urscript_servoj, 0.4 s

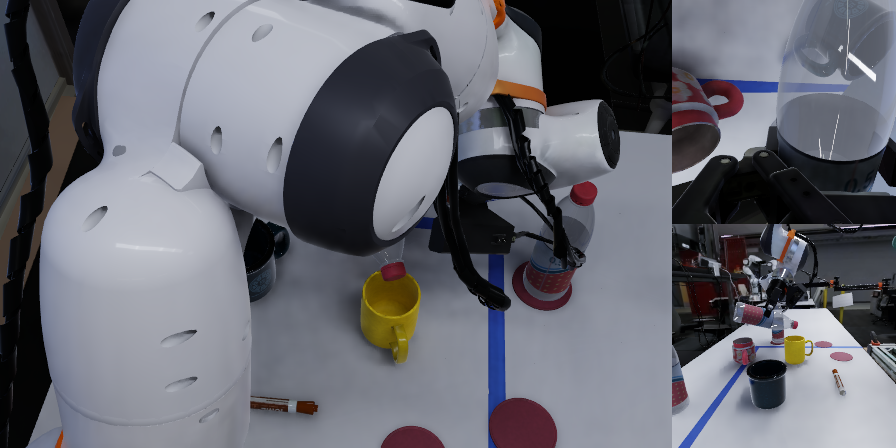R joints -10 16 -22 -128 59 112 -93, 497 -112 184, 25 70 -67, -44 70 57, 67. Camera -124 -132 938, 60 6 -80, 10 -99 0
servoj([-0.1782, 0.2767, -0.3902, -2.2300, 1.0296, 1.9539, -1.6159])
rq_move(61)

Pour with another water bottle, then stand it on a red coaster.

servoj([-0.1657, 0.2543, -0.3744, -2.2595, 1.0744, 1.9837, -1.5591])
rq_move(177)
